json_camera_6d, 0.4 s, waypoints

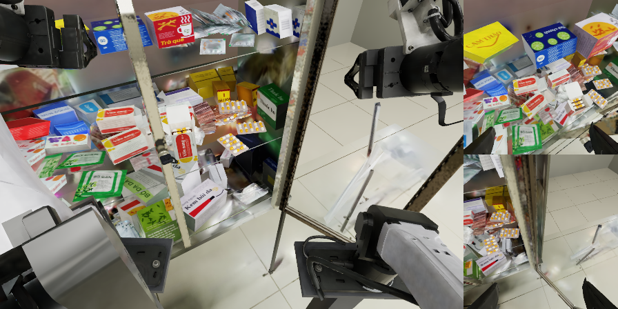R 232 -128 418, -11 -22 97, 99 -12 9, 79. L -256 -155 379, 3 -23 97, 100 3 -2, 92. Camera 482, 0 -72 -70
{"right": {"position": [0.232, -0.128, 0.418], "rotation": [-0.093, -0.968, -0.233, 0.989, -0.117, 0.090], "gripper": 0.079}, "left": {"position": [-0.256, -0.155, 0.379], "rotation": [0.027, -0.974, -0.226, 0.999, 0.032, -0.022], "gripper": 0.092}}

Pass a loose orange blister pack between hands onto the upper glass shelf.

{"right": {"position": [0.135, -0.083, 0.532], "rotation": [-0.210, -0.953, -0.219, 0.927, -0.265, 0.267], "gripper": 0.068}, "left": {"position": [-0.256, -0.155, 0.379], "rotation": [0.027, -0.974, -0.226, 0.999, 0.032, -0.022], "gripper": 0.092}}
